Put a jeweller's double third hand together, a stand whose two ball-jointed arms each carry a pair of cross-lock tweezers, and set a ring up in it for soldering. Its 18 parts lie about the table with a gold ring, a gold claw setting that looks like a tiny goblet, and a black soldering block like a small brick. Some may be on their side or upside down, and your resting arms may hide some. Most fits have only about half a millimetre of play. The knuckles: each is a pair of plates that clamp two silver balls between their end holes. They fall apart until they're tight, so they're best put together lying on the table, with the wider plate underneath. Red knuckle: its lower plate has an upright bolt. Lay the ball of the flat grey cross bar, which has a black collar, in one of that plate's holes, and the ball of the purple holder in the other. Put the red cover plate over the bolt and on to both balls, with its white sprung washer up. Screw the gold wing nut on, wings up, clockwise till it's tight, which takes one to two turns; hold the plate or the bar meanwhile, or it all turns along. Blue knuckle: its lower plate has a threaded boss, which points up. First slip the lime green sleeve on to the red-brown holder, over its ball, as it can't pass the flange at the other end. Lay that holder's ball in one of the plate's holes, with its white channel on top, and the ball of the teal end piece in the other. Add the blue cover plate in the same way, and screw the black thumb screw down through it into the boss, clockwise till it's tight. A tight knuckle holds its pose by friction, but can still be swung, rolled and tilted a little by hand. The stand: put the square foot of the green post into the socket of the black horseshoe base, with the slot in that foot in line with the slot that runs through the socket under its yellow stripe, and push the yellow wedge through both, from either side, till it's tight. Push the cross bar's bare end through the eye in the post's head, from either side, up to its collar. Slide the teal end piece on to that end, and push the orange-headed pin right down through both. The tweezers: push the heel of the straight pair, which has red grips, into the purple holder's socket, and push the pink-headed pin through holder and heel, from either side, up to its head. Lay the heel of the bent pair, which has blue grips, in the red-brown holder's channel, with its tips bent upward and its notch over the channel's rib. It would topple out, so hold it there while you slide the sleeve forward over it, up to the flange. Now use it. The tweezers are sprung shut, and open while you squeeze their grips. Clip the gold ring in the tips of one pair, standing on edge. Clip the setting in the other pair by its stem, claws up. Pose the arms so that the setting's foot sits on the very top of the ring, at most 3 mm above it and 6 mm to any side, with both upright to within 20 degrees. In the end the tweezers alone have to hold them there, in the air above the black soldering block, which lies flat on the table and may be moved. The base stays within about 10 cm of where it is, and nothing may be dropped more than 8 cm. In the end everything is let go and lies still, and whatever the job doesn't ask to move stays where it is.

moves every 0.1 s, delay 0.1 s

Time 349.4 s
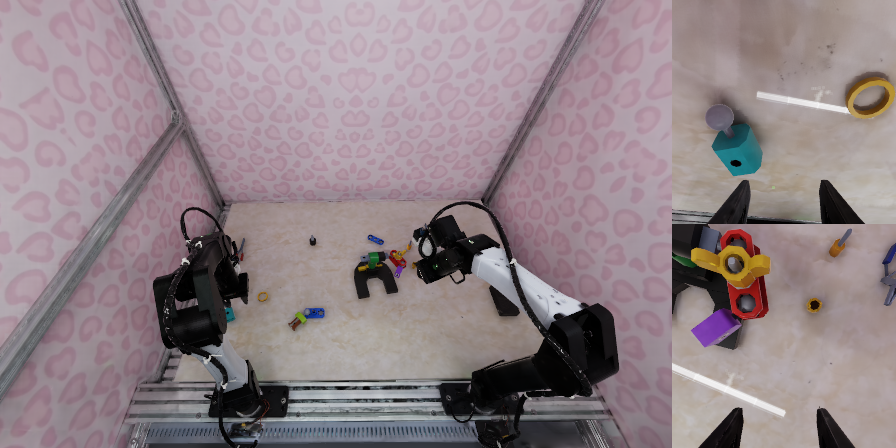C549 R567684364489593535591496541048 L422702348505598483597500525047

L491505491494490497500
L492505491494491497500
L491505491494490497500
L492505491494491498500
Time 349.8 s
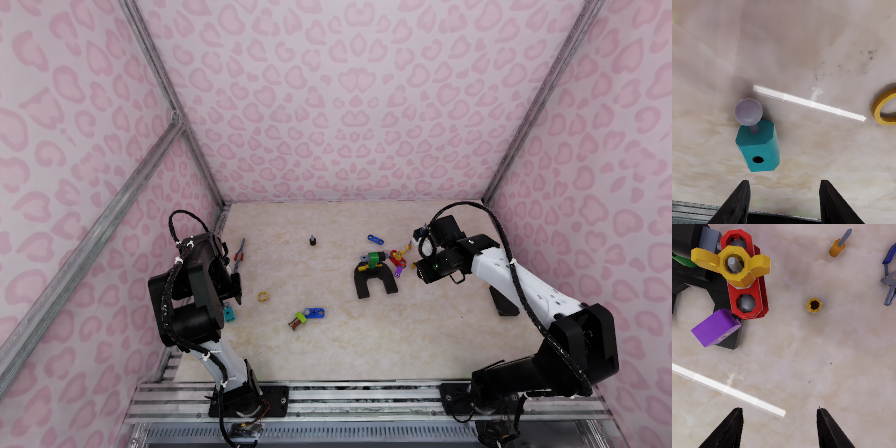C549 R567684364489593535591496541048 L418702347507598481594500534047

L494506492495492497500
L494506492495492497500
L494506492495492497500
L495505493495493497500
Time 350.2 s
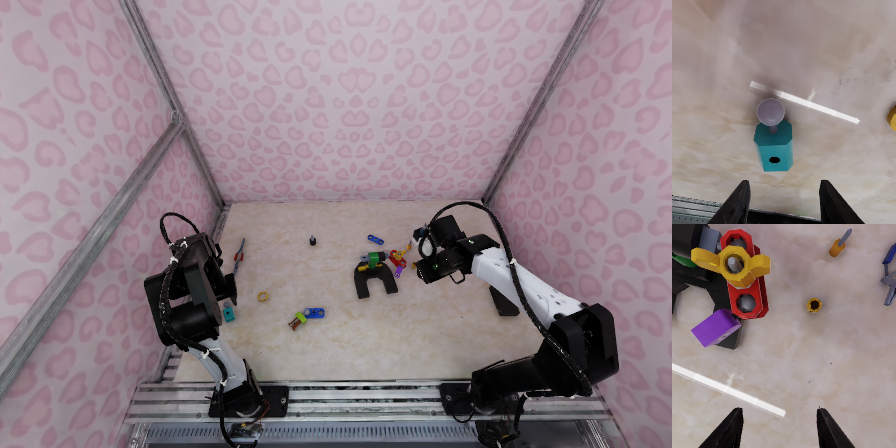C549 R567684364489593535591496541048 L414703346508598481591500541047

L499505494495495497500
L501505494496497498500
L503505494496498498500
L503505494496498497500
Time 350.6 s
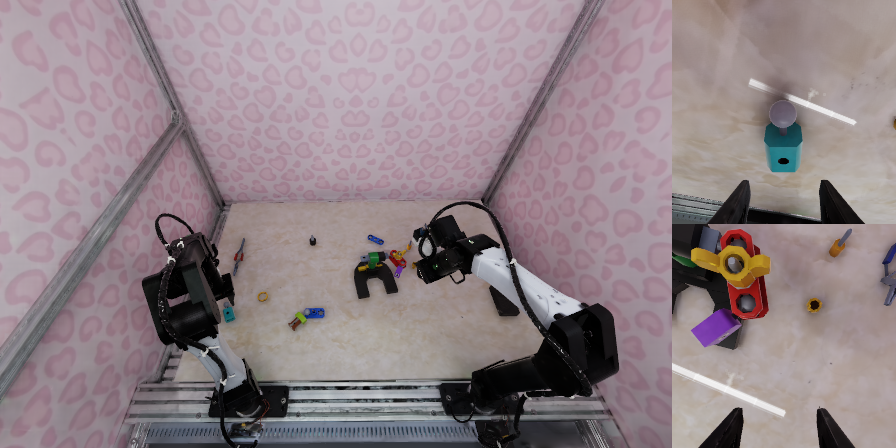C549 R567684364489593535591496541048 L413702346509598480590500544047

L503505494496498497500
L503505494496498497500
L502505495496498498500
L501504496497498499500
L501502497
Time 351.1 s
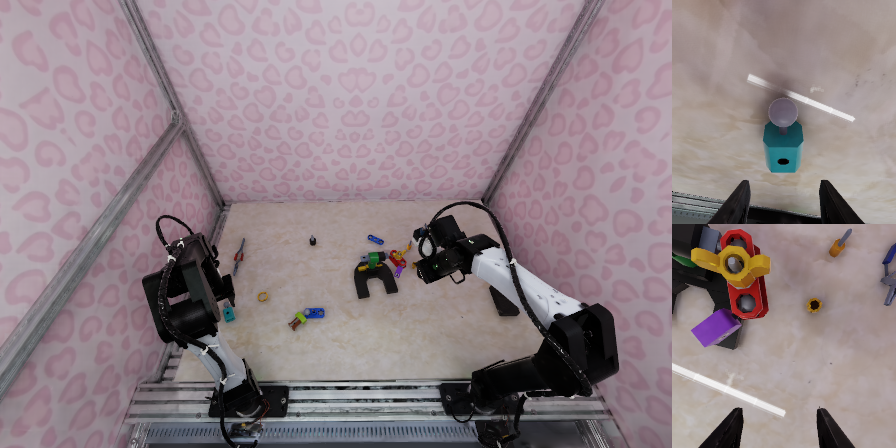C549 R567684364489593535591496541048 L413703345511597478589500545047

L501500498
hold
hold
hold
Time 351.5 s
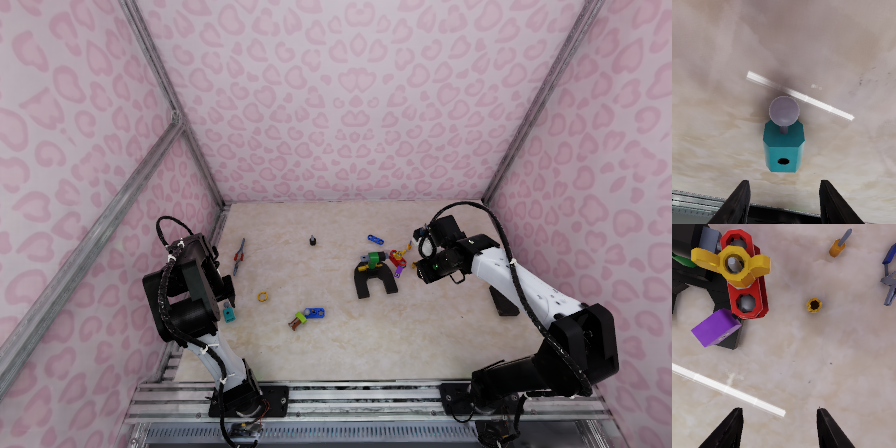C549 R567684364489593535591496541048 L414704344511597477589501546047

hold
L501509498500501500500
L501516496
L501520495501502500500
L500520498
L498518502503502501500
L498515503503502501500
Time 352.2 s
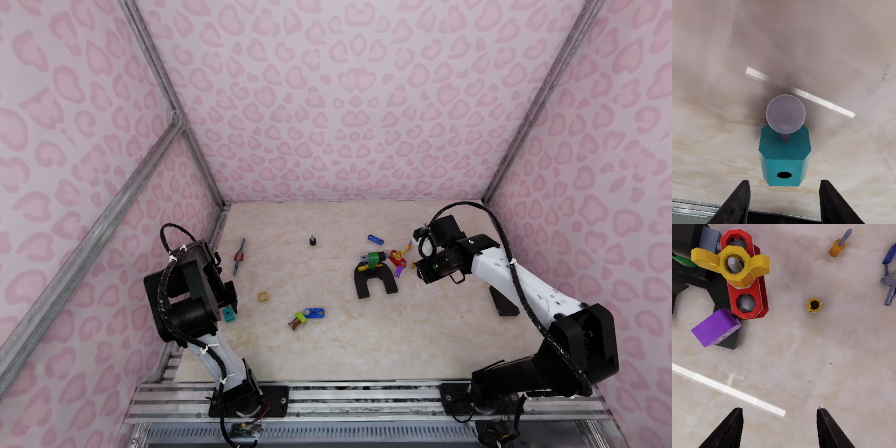C549 R567684364489593535591496541048 L415708341512596475589501546047

L498514503502502501500
L499513502
L499513501
L499511501
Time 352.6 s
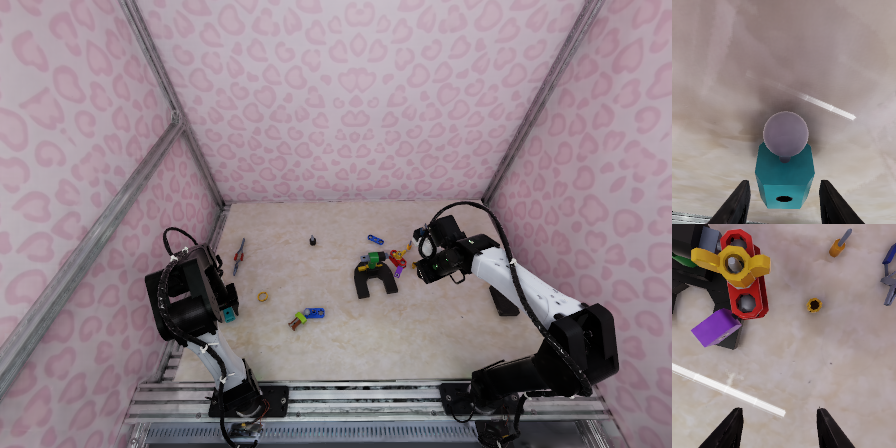C549 R567684364489593535591496541048 L415712341512596476589501546047

L499509502
L498508502
L499507502
L499506501
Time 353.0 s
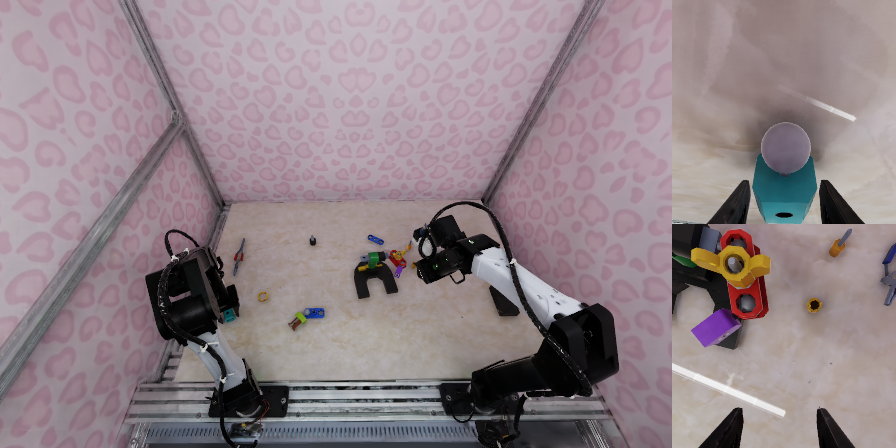C549 R567684364489593535591496541048 L415713341512596476589501546047

L499505501
L499504501
L499504501
L499504500
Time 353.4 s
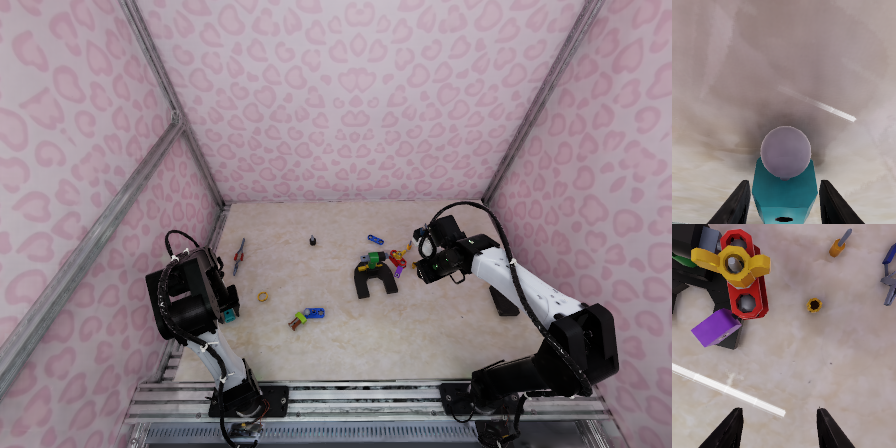C549 R567684364489593535591496541048 L415714341512596476589501546047

L499504500
L500502500
L500501501
hold
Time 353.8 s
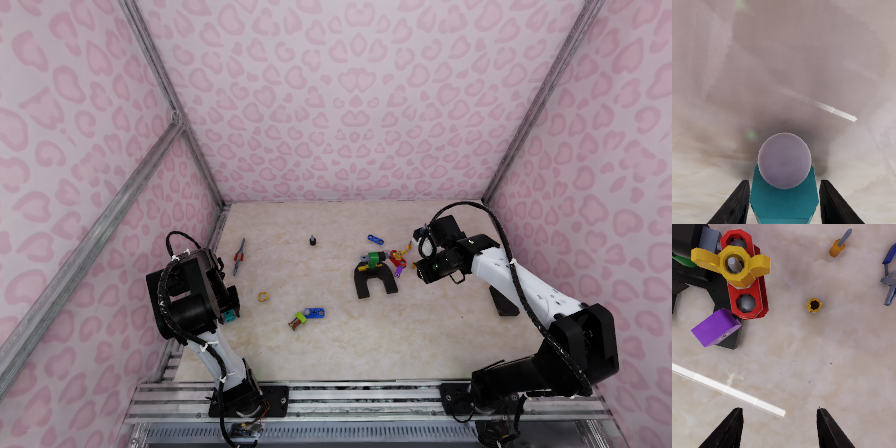C549 R567684364489593535591496541048 L415715341512597477589500545047

L500500500501501500460
L500500500500500500460
L500500500500500500471
L500500500500500500471
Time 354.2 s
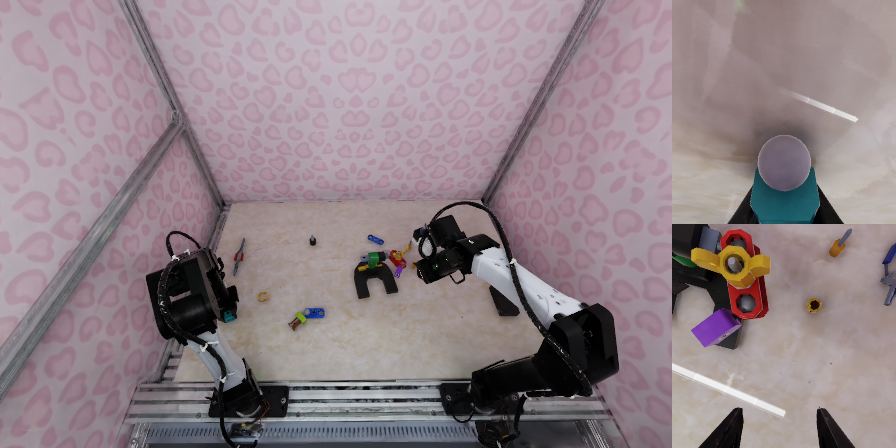C549 R567684364489593535591496541048 L415715341511597477590500544030

L500500500500500500471
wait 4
L502484501
L504469502
L517465509
L527464516503498502490
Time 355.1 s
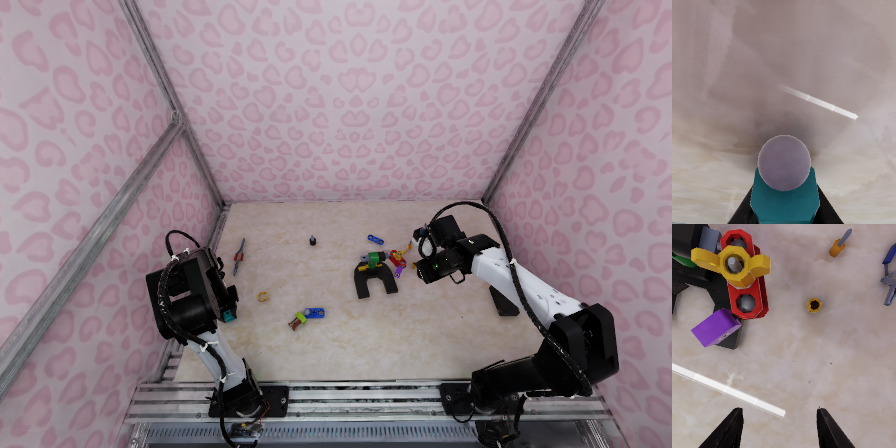C549 R567684364489593535591496541048 L415713341512596476590500544030

L536470518503497502490
L541476516502495501490
L541480515502493501490
L541482515503492501490
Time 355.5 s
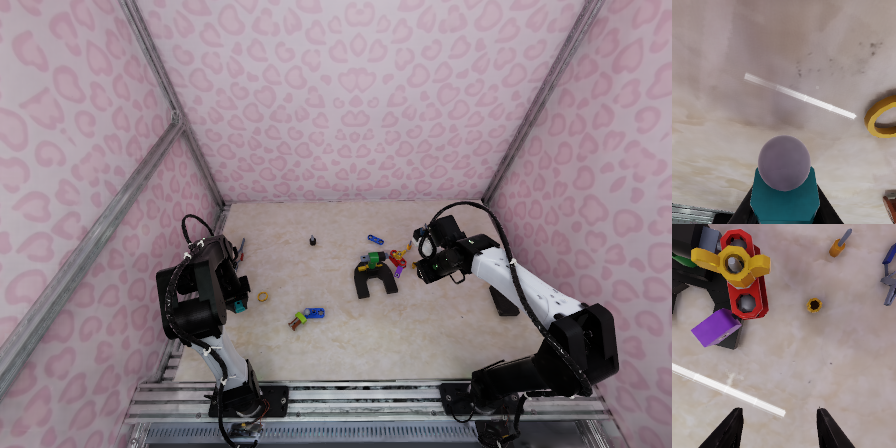C549 R567684364489593535591496541048 L426707346510597476591501542030

L543483513504492501490
L544483512504492501490
L543483512504492501490
L544484510504492500490
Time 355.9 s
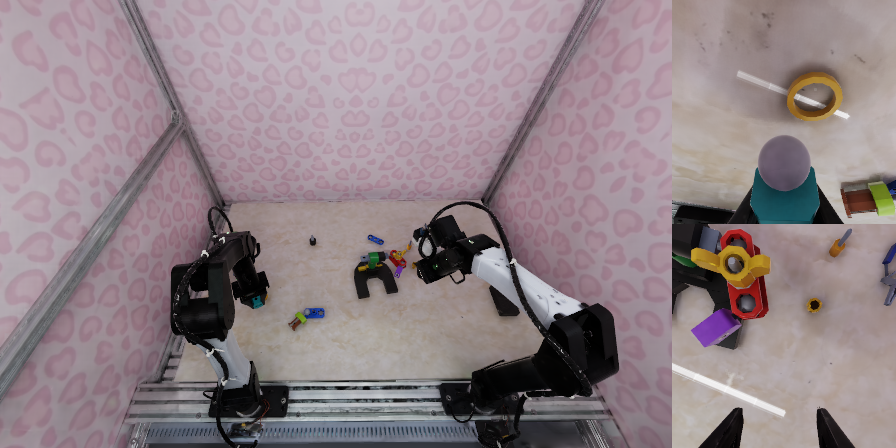C549 R567684364489593535591496541048 L439706349509597477590502543030

L545485508504491500490
L544486506504491499490
L545486504504492499490
L546487503505492499490
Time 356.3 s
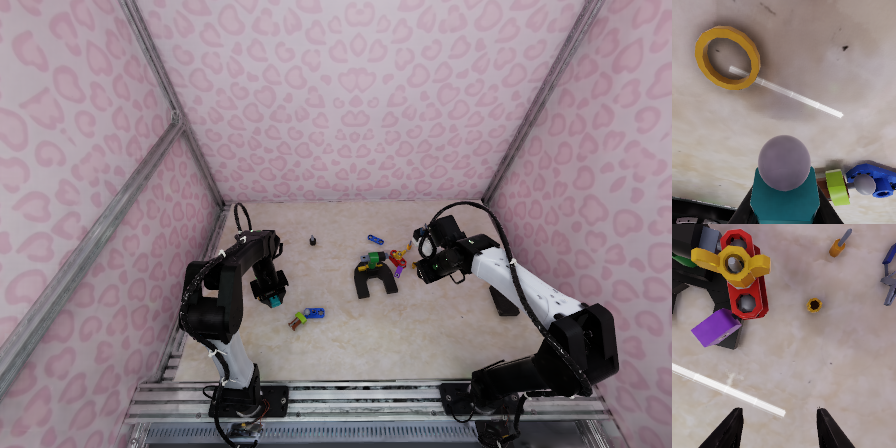C549 R567684364489593535591496541048 L453705349509597476589503545030

L545487502505492499490
L546487500505492498490
L545488497504491498490
L545489495504492498490
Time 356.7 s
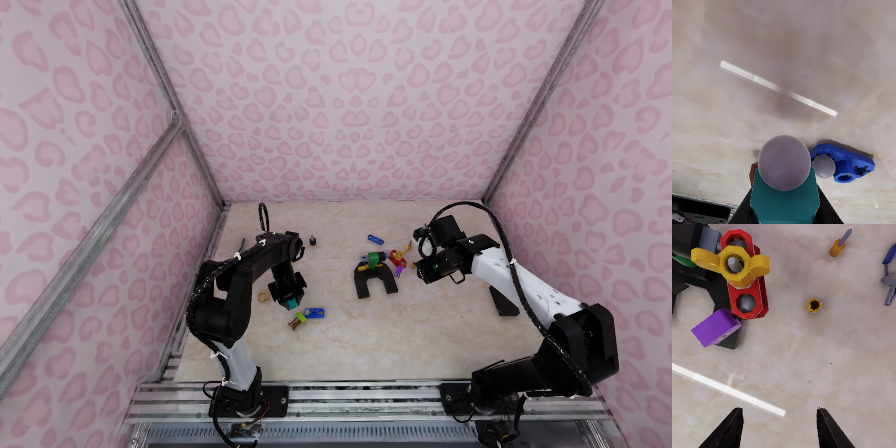C549 R567684364489593535591496541048 L467705347509597477588503547030

L545490492503492497490
L544491489502492497490
L542492487502492497490
L538496486501492497490
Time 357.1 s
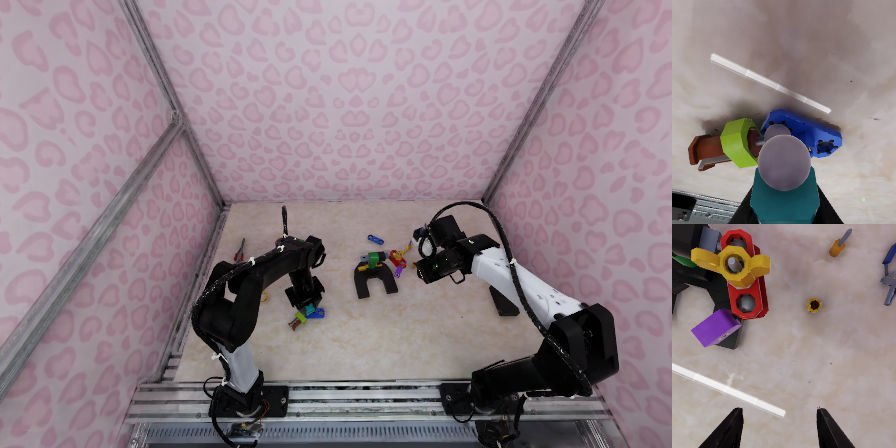C549 R567684364489593535591496541048 L480705342510597477587502549030

L532500486501493497490
L525502488501493498490
L521501491501494498490
L519499494501495498490
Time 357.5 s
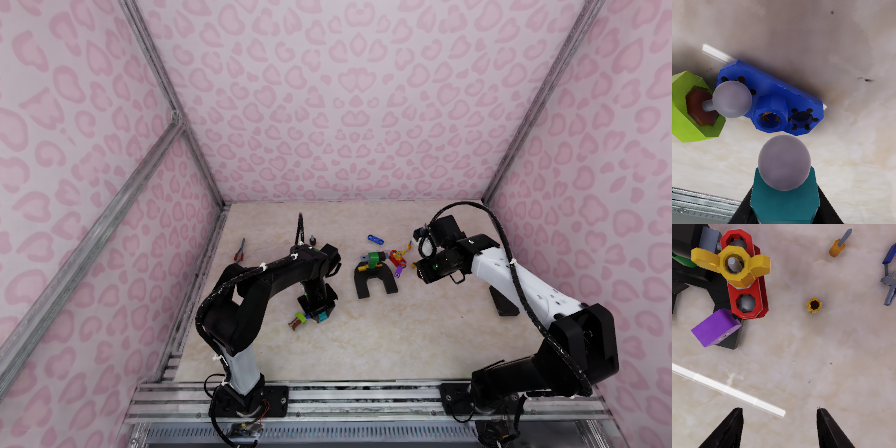C549 R567684364489593535591496541048 L489707337511597477586502551030

L513501497501495498490
L508504498501496498490
L505506499500497499490
L505506500
